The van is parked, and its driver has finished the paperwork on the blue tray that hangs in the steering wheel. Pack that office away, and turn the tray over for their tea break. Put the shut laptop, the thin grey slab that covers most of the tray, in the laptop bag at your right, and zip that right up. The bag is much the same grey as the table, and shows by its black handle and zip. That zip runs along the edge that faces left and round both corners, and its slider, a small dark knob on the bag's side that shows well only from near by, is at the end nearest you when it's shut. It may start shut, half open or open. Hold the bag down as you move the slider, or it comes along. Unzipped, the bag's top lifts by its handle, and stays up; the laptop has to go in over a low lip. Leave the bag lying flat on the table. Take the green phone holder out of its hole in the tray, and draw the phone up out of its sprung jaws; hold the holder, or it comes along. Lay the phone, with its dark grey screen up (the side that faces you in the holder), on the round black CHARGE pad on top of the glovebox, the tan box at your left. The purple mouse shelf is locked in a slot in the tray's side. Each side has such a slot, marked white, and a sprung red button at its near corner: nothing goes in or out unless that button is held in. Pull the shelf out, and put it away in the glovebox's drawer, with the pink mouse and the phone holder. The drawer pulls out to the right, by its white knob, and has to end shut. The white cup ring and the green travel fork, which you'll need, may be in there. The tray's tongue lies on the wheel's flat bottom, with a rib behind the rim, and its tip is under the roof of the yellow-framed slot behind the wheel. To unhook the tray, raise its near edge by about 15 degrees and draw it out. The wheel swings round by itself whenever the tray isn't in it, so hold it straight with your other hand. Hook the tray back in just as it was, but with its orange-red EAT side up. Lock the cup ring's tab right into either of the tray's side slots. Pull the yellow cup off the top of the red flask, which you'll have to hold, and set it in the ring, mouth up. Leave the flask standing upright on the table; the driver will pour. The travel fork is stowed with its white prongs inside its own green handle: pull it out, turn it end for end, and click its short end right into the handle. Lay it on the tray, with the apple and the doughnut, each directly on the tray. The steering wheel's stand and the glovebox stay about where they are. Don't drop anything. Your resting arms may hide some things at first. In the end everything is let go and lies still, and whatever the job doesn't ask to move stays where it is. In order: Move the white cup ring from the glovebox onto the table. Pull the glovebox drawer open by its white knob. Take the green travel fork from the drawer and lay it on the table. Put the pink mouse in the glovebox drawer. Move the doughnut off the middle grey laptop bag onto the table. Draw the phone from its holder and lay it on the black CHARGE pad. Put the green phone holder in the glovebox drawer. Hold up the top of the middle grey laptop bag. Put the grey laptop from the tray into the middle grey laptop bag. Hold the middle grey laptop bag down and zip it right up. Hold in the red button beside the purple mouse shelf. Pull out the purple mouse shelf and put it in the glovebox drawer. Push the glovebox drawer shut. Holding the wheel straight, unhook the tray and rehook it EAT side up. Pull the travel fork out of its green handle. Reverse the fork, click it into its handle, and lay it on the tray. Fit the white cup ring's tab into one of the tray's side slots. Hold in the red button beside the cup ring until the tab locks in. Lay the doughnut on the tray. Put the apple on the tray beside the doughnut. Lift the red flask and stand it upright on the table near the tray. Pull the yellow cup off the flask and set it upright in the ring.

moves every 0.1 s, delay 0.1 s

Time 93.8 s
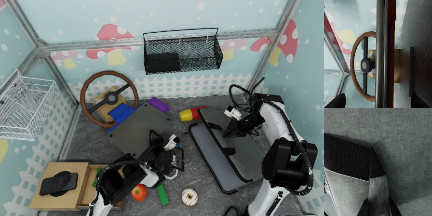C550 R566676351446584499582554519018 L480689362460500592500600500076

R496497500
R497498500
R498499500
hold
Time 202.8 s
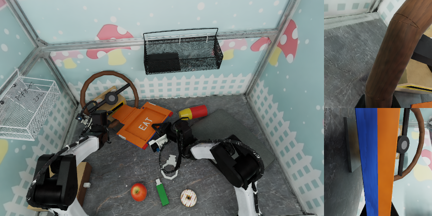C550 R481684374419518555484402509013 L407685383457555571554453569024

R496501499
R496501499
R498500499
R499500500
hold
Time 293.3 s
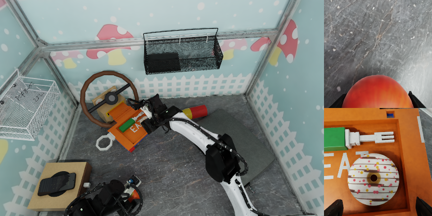C550 R480683379463581545569492572083 L462699297542580542571500429068

R575491513506465465500 L507434558507495494490
R572496514506463463500 L507448572504492496490
R568503515506462462500 L508453577504491497490
R567513516504463460500 L510450581507491495490
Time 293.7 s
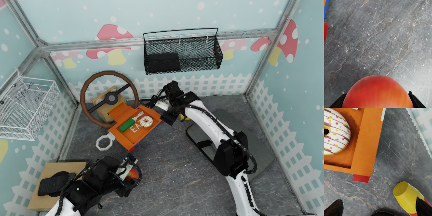C550 R503676388475586545542468585083 L460684314536582545579500439068

R568516518504464459500 L509446584510489495490
R567513522504466461500 L504450588510487495490
R566508524505467462500 L499456589510484496490
R551512523504475471500 L490466591510481496490
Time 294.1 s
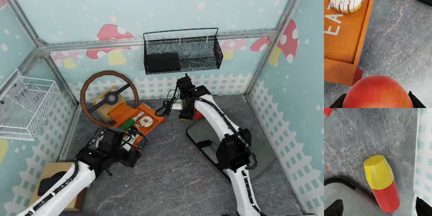C550 R525679396494589545501455589083 L462675338530582550586499449068

R538520521503482479500 L485472591510479496490
R518529516500489488500 L487484576511483496490
R507537510497494494500 L491493562511487497490
R500530503496496496500 L498501539510493497490
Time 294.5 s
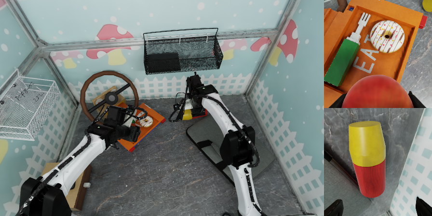C550 R538683403504588548480454586083 L458674363520580556594500466068

R500520497496497497500 L502503528510496497490
R501509495497498498500 L503506518509498497490
R501505495497498498500 L501514510506498498490
R501504494497498498500 L501510509504498499490
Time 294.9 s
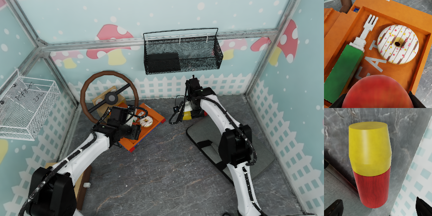C550 R538688405504588547478455587083 L458681367519579558595500469068

R501504494497498498500 L502500511505498499490
R501505494497498498500 L501496511505499499490
R501505494497499499500 L501496509504499499490
R501504494497499499500 L501495508504499499490
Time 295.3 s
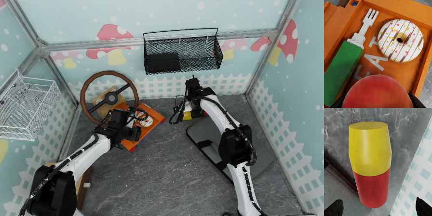C550 R538688405504588547478455587083 L458683367519579558595500470068

R501504494497499499500 L501495508504499499490
R500502496 L501496507503499499490
R500501498 L501496506503499499490
L500496504
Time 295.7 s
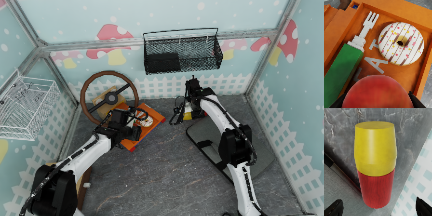C550 R538689403505589545477458587083 L458683369519578560595500470068

L500496503
L500497501
L500498500
hold
